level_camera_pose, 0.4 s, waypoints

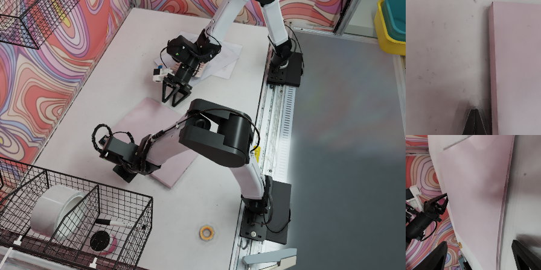R -124 765 594, -48 52 -70, 33 85 41, 76. L -254 795 356, -46 83 32, 56 -1 83, 0. Camera 810, 0 86 51, 100 0 0
R469691399452552430533585541076 L436699339454583532556499583000

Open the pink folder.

R469693398453552429531585542076 L437700340454583532556499583000
